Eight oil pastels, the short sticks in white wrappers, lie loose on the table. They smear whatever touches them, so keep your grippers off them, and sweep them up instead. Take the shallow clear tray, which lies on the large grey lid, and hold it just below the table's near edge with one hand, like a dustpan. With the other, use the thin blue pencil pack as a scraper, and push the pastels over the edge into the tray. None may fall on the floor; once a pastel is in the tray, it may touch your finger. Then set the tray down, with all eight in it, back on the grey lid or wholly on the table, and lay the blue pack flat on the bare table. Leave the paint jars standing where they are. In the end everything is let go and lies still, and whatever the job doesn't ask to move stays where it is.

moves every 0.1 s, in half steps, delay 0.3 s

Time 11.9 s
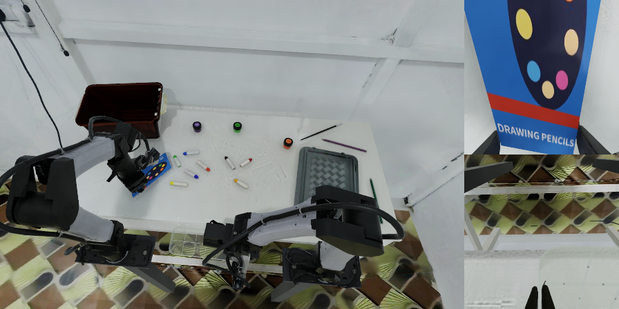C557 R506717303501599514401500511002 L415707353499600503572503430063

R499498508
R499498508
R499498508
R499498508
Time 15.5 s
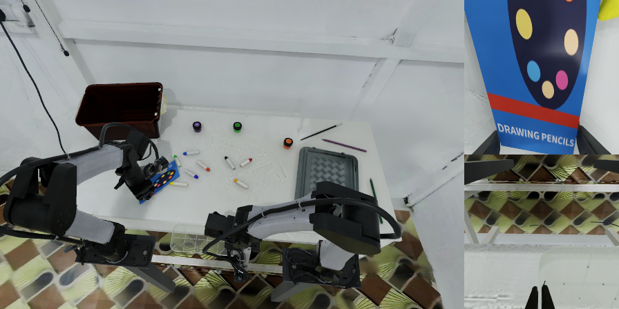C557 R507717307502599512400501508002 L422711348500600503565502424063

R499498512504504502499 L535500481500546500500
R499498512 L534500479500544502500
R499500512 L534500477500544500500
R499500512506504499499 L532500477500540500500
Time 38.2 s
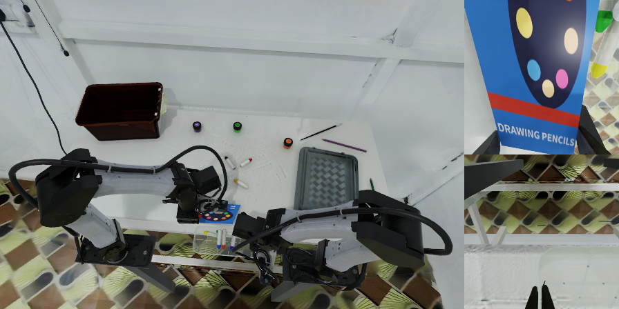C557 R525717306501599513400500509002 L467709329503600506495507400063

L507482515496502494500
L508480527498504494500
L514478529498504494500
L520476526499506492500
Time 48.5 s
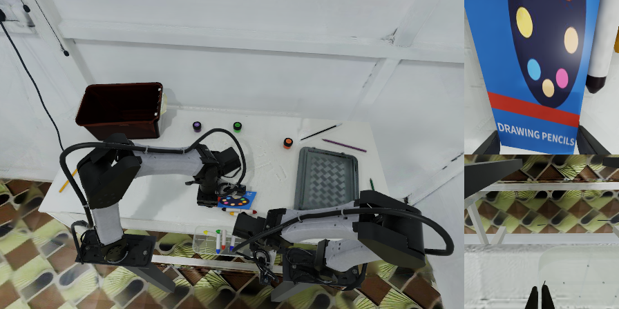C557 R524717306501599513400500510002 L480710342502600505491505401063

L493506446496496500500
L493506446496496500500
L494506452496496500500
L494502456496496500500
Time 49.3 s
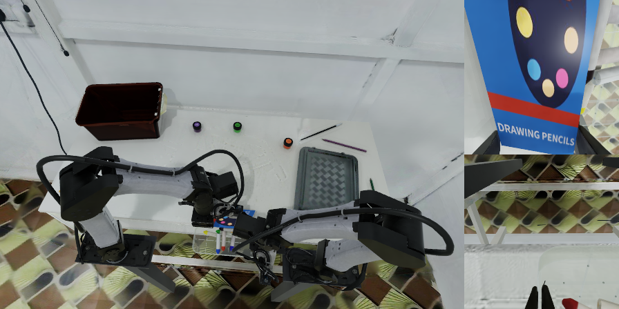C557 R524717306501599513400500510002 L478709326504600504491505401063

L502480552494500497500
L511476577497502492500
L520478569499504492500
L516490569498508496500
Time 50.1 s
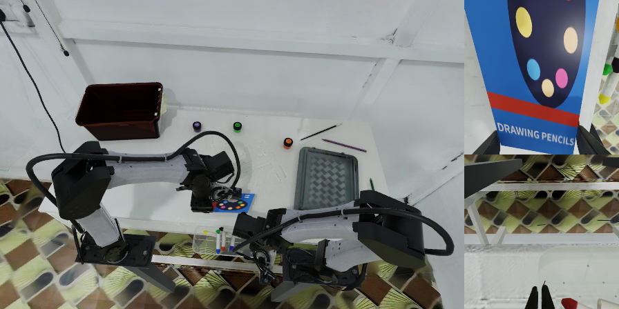C557 R524717306501599513400500510002 L478703337509599505495506400063

L512510589498508504500
L508512592498506504500
L506512596498506504500
L504512596498506504500
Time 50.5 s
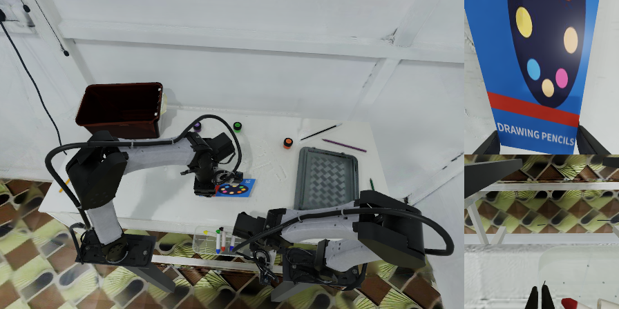C557 R524717306501599513400500510002 L479703351508600506495506400063

L505514588500506504500
L504514574500506504500
L501516562499506506500
L499516554499506506500
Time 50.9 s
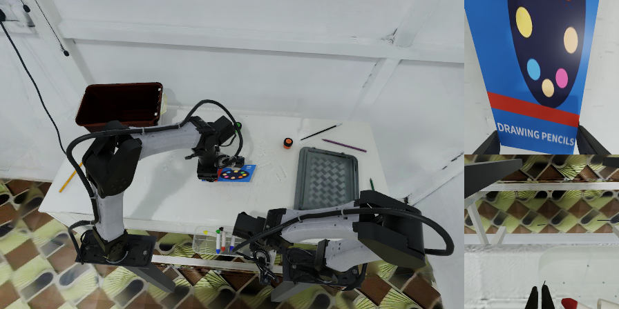C557 R524717306501599513400500510002 L481702365507599507495507400063

L498518548498504504500
L495518541496504504500
L495518537496502504500
L497518534496502504500
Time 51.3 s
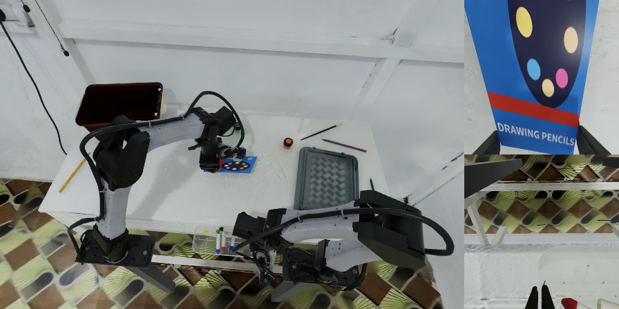C557 R524717306501599513400500510002 L482702373507599508494509401063

L497518532496502504500
L497518532
L495520533
L494520527
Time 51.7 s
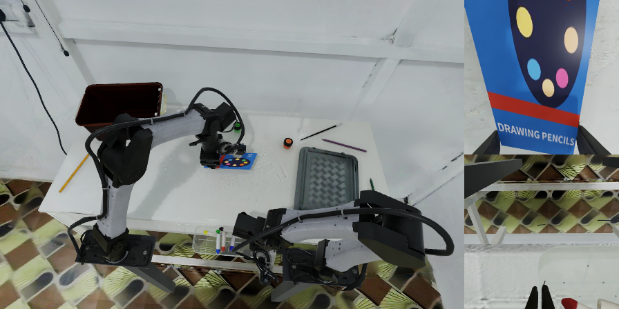C557 R524717306501599513400500510002 L482702377506599509493509401063

L494520521
L493520517
L493518517
L493520517
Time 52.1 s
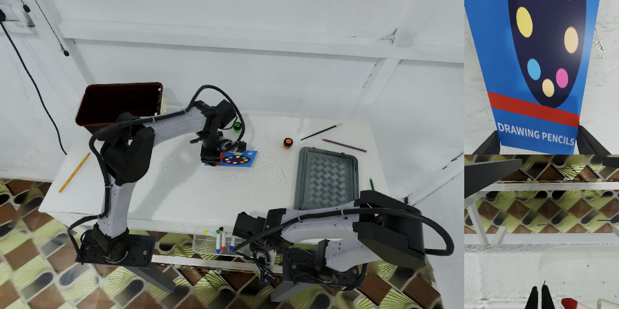C557 R524717306501599513400500510002 L482702379506599509493509401063

L493520517
L495518512
L497508506
hold
hold
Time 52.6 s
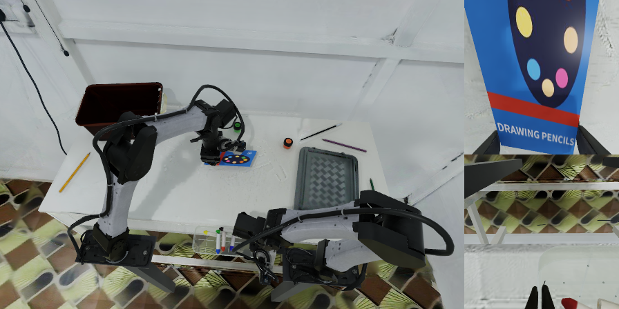C557 R524717306501599513400500510002 L482704381505600507493508401063

hold
hold
hold
R502502500 L502506500
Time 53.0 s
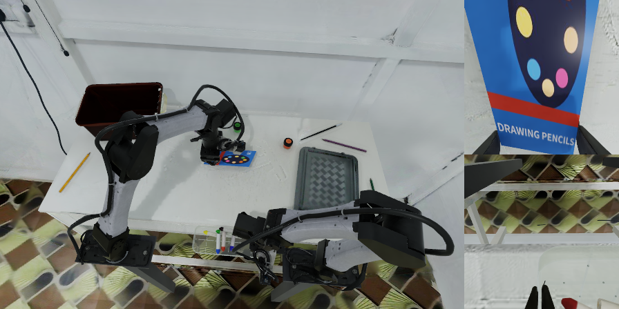C557 R524717306501599513400500510002 L481705381504600507492507401063

R502502498504498498499 L502510500498500502500
R501502490506496498499 L502520500494500502500
R500500482510496497499 L502526498490500503500
R500494476508496497499 L500528498490500503500
R503490468504496498499 L502528498490500503500
R507478465500496496499 L504518498494500501500
R511472465494496497499 L506512498
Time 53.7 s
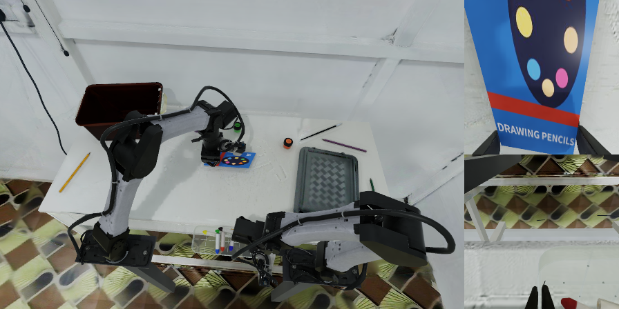C557 R523716306501598519400499510002 L481708382502600504492504400063

R510468471490496497499 L504504498
R512472471485492493499 L504504496
R514484479479488492499 L504504496
R515494489477486490499 L504502496
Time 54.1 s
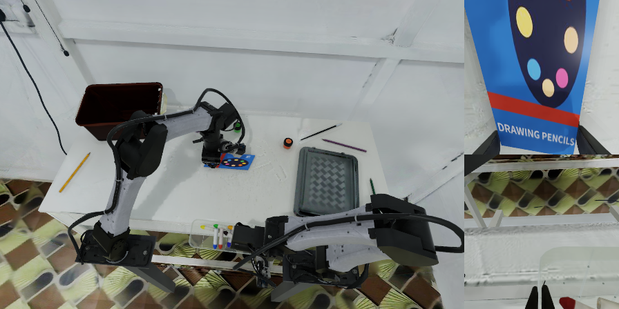C557 R522709307499596529401495513002 L481711382500600502492502400063

R512506505473488490499 L504502496
R507514511471486488499 L504502496
R497524516467490489499 L504502496
R487532515463492491499 L502502496
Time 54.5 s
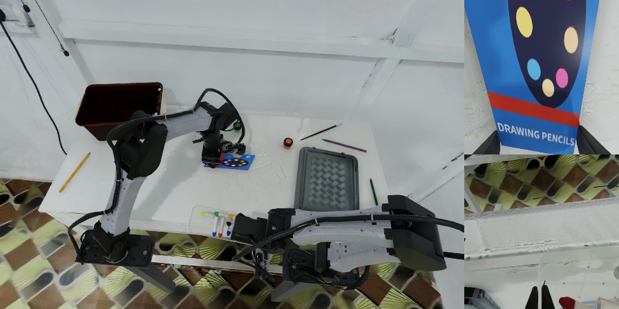C557 R522702312499594533402493519002 L481711382500600502492502400063

R477538514461496495499
R473538508462496499499
R475538484462490499499
R476538476460488501499
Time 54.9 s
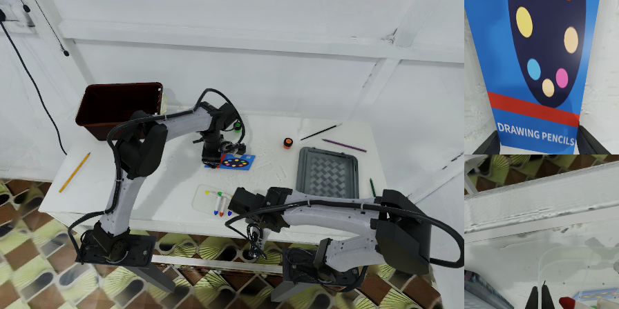C557 R522701325505594534405495530002 L481711382501600501492501400063

R476540474458488504499
R476542476458488506499
R477540462460484505499
R476542458458482508499
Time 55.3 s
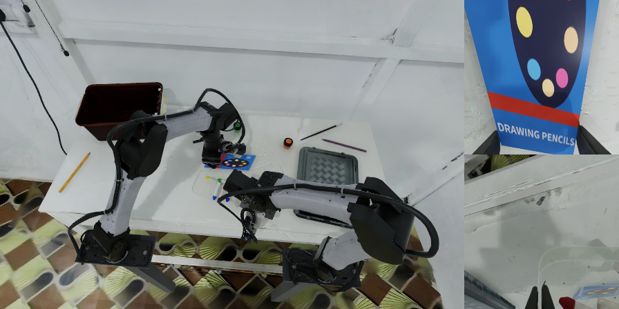C557 R520701334509595531408496538002 L481711382501600501492501400063

R478542458457482510499
R481544459457482510499
R479542460459484510499
R478542458459484512499
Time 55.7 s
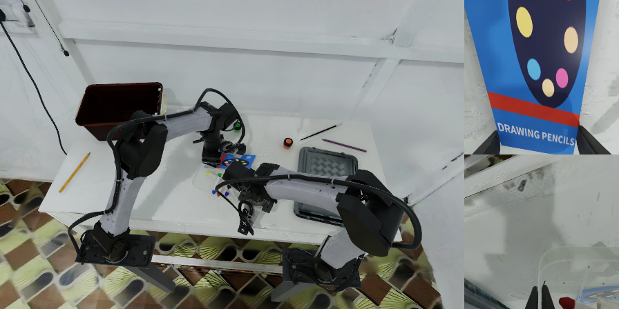C557 R519702338509596527409497541002 L482711382502600501492501400063

R478544456457484514499
R480540454461484511499
R480536450463484511499 L498502498
R478534448465484511499 L498502496
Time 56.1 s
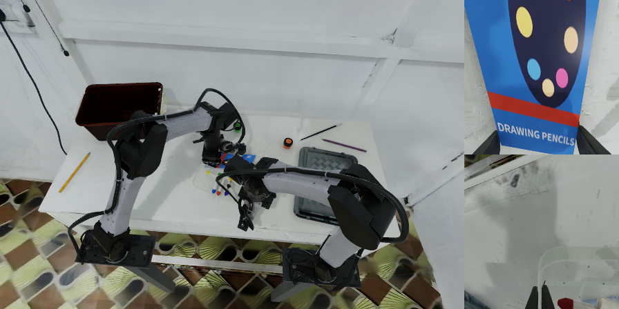C557 R519705340508598521409499541002 L482711382502600501492501400063

R480532448467484511499 L498502496
R479532446467484511499 L498502496
R479530446467484511499
R479530446469484511500
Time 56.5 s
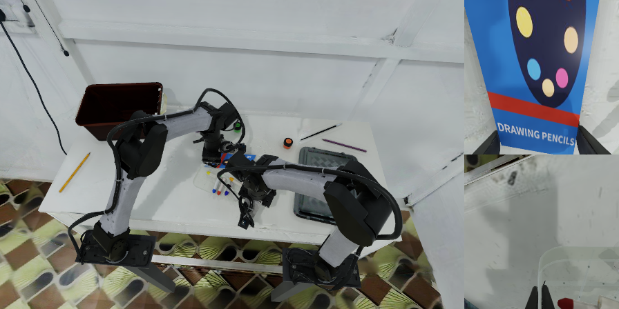C557 R519706340507598518409499541002 L482711382502600501492501400063

R480530448469484511499
R482526449471484511499
R482520451473486510500
R484516457477490510499
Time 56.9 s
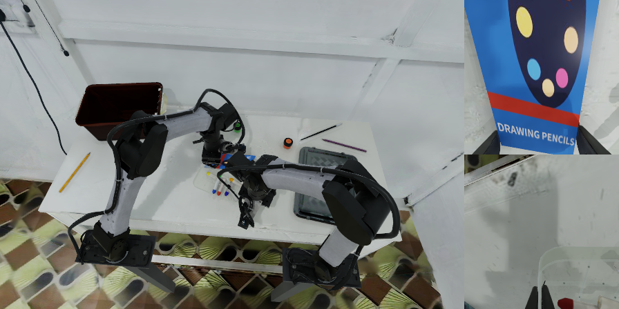C557 R519707340507598516409500541002 L481711381501600501492501400063

R487512463481494510499
R491510469485498507499
R494508476488500505499
R495504486492500505499
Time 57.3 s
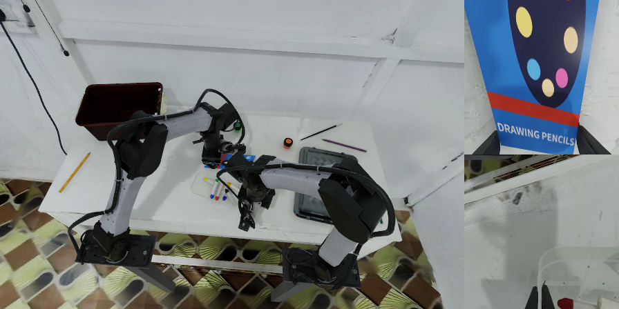C557 R518709338504599510407500536002 L481711381501600501492501400063

R497502492
R498502494
R499502494
R499502494
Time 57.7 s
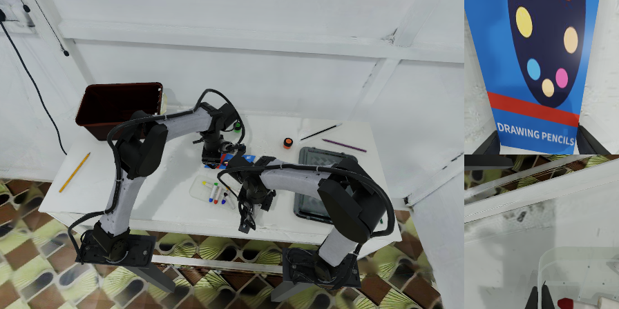C557 R517709335502600506406500535002 L481711381501600501492501400063

R499502494
R499502494
R499502494
R499502494
R499502494
R499502494
R500502496
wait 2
R500502498498500500514 L500500502500500500514
R500502498500500500507
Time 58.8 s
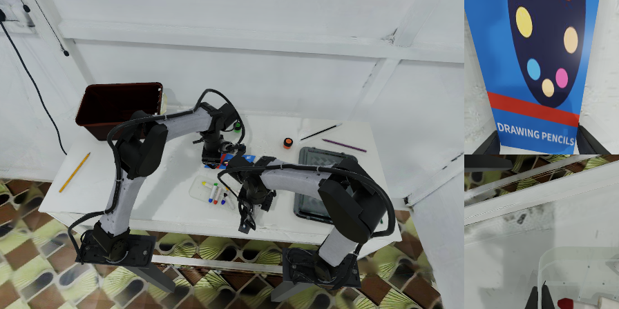C557 R517709335501600505406499535002 L481711381501600501492501400063

R500498504 L500500502500500500496
R504494518510500495500 L500500502500500500489
R504492520510500495500 L502500502500500500495
R504492520510500495500
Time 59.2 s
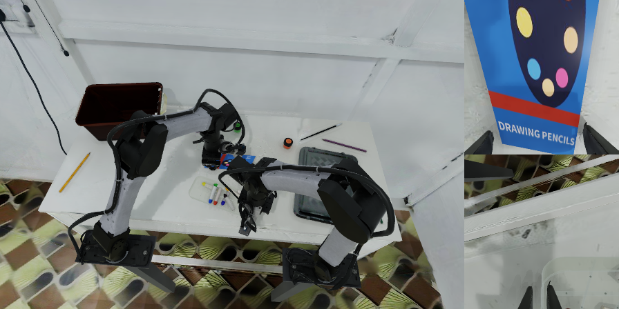C557 R516711332499600500406499535009 L481711381501600501492501400073

R502492520510500495500
R500492518508500497500
R497494514506500498509 L502498502500500500518
R497496508504500500509 L502498502500500500518
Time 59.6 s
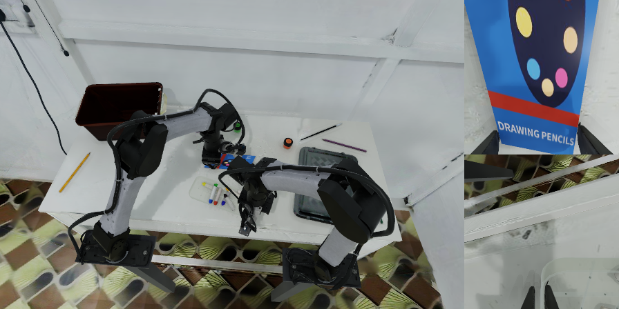C557 R517711332500600501406499535007 L481711381501600501492501400065

R498498502502500500505 L502498504502500500509
L504500506
L502500504
L502498504
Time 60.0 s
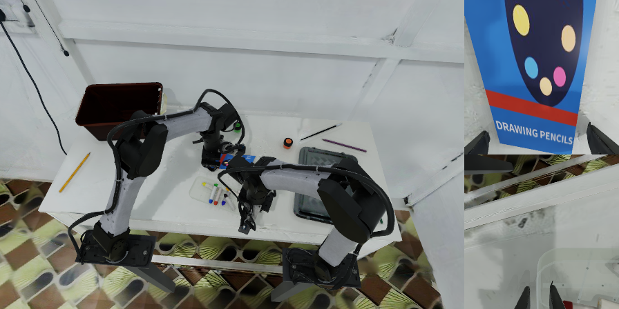C557 R517710334501600504406499535015 L481711381501600500492500400082

R498498498500500500505 L500498504500500500509
R498498498500500500505 L500498504500500500509
R498488498 L500490500500500500505
R500478498 L500480498
R500458498 L498456496
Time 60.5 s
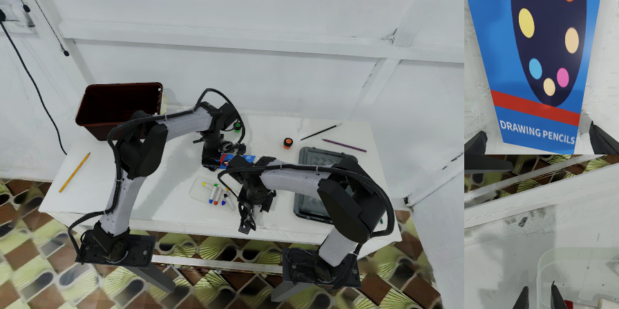C557 R517710334501600504406500535018 L482711382501600501492501400089

R500440500 L496434494
R506420496504502506518 L487410485
R511410491505502508518 L480388478507500493500
R521408484505502508525 L478370474511500489500
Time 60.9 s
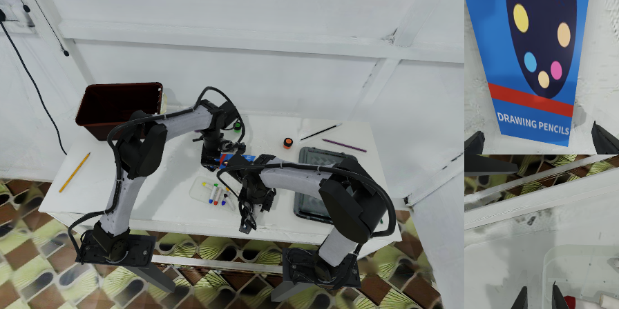C557 R518707333504600502406503535019 L480709380499600498492498400091

R525412482505502508518 L473372470511500489500
R521430488504502506515 L476402472507500493500
R513450493504500506507 L480432478506500496500
R508472497 L489460489504500496500
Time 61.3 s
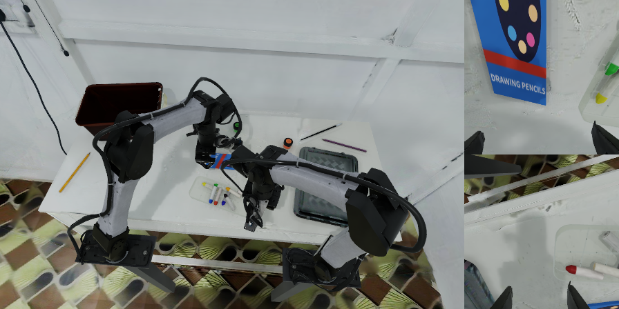C557 R521693330504600502406503535049 L477695376499600498492498400091

R506486499 L494472495506500496500
R502490502 L496474496506500496500
R502492502 L496474496506500496500
R502492502 L496474496506500496500
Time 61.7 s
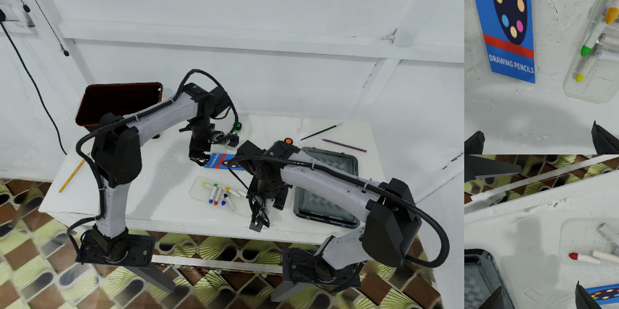C557 R523686328503600503406501535059 L474687373499600498492498400091

R502492502 L496474496506500496500
R502492502 L496480496
R502494502 L496492496
L496504496
L496508496
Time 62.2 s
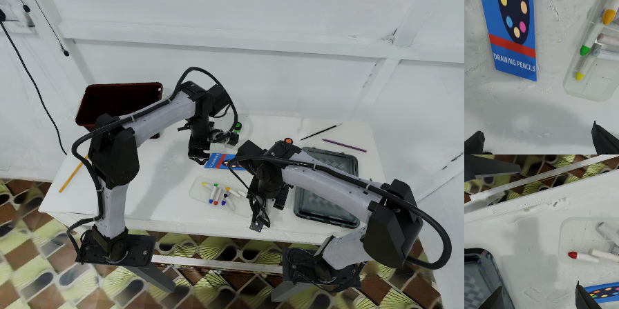C557 R523685329502600504406500535059 L474684373501600501492501400091

L496508496
L496508496
L498504498
hold
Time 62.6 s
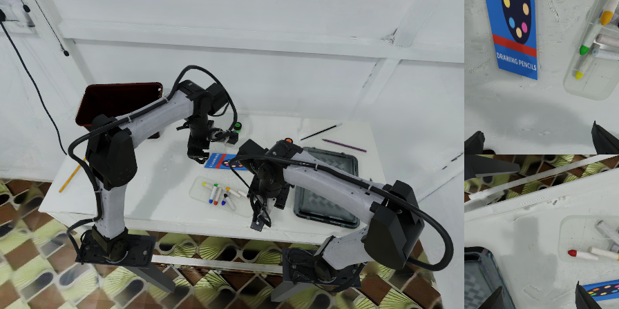C557 R523685329501600504406500535059 L474683373502600502492502400091

hold
hold
hold
hold
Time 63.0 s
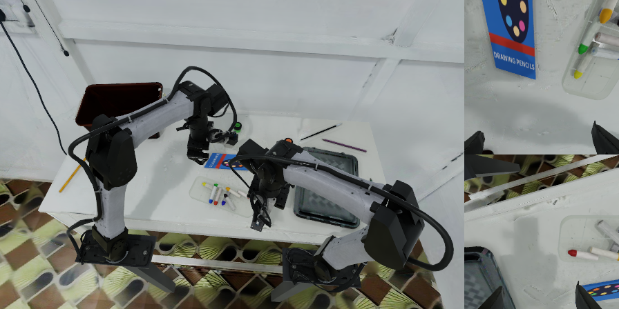C557 R523685329501600504406500535059 L474683372501600501492501400091

hold
hold
hold
hold
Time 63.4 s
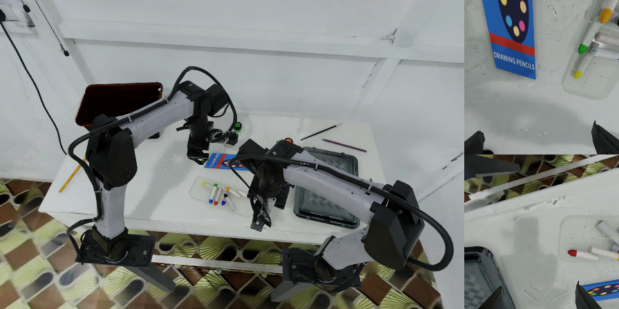C557 R523685329501600504406500535059 L474683372501600501492501400091

hold
hold
hold
hold
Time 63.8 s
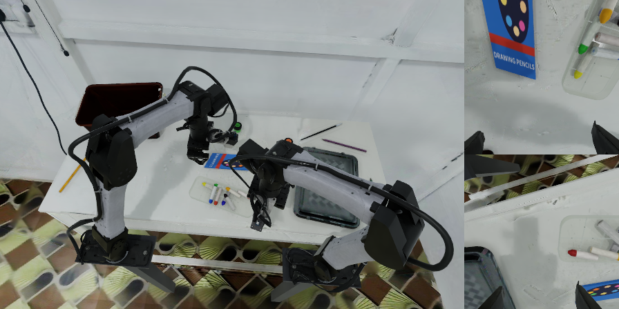C557 R523685329501600504406500535059 L474683372501600501492501400091

done
